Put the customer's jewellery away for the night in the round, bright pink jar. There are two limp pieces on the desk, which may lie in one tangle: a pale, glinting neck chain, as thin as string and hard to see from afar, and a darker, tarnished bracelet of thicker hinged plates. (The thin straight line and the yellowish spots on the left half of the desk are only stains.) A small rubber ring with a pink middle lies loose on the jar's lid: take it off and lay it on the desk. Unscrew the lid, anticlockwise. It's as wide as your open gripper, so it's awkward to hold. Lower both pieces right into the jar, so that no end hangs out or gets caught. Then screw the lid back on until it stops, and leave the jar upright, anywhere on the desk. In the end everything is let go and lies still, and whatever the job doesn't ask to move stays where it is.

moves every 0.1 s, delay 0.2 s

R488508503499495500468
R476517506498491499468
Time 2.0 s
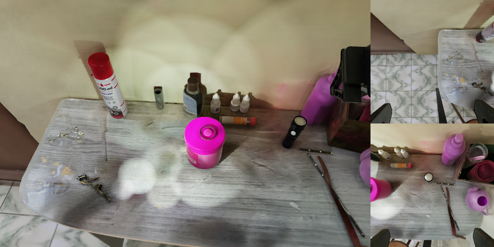C555 R564572313502589545600501493092 L387569327502587549600501493092

R475516507499490499484
R473515507500490498500
R471514508501489498500
R465518508500487498500
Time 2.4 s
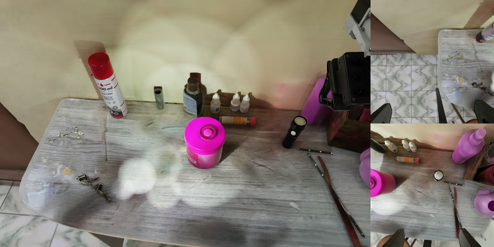C555 R558578315497591542600502503061 L387569327502587549600501493092

R476510504501492499500
R477511505500492499500
R474514508500491499500
R466520509499488499500
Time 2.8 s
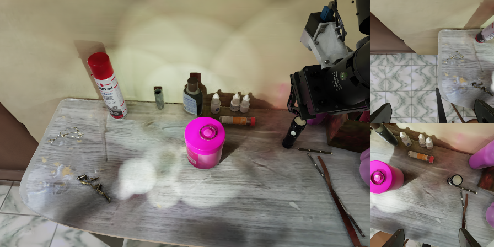C555 R548585318493592539599501517061 L387569327502587549600501493092

R476516507499492499500
R476517507499492499500
R473517509499491499500
R466522510498488499500
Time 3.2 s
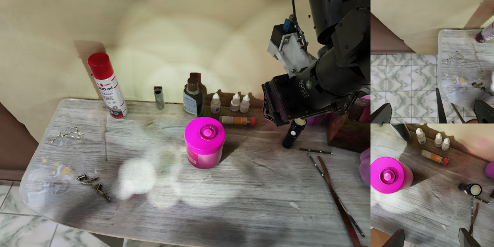C555 R539590320489592537596500528061 L387569327502587549600501493092

R475517507498491499500
R475517507499491499500
R471517509500489499500
R467521509499487498500
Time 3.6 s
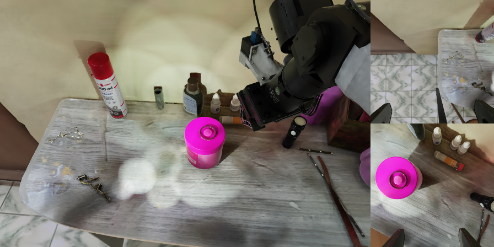C555 R530597322485593533592501539061 L387569327502587549600501493092

R475519506498489498500
R479515505499491498500
R480511506500491499500
R480511505500491499500
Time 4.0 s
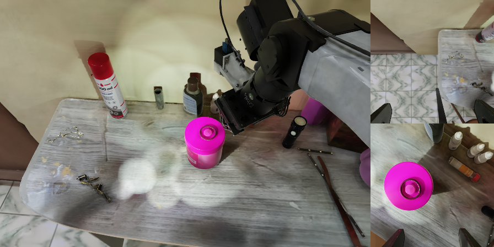C555 R522603325483594529587501549061 L387569327502587549600501493092

R483510505500493499500
R485507505500494500500
R487505505501495500500
R488504505501495500500
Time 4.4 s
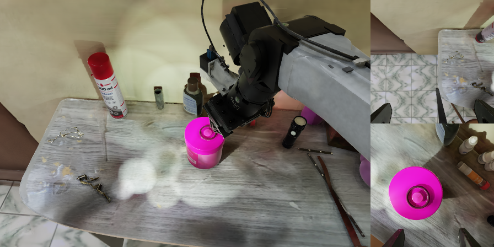C555 R517607326482595526584500555061 L387569327502587549600501493092

R488502504501495500500
R488502504501495500500
R487502506502495501500
R489499506502496501500
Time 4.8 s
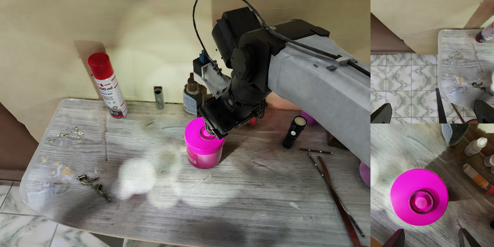C555 R515609326482595524582500558061 L387569327502587549600501493092

R491498504502497501500
R492496503502497501500
R493495504502497501500
R494495504502498501500
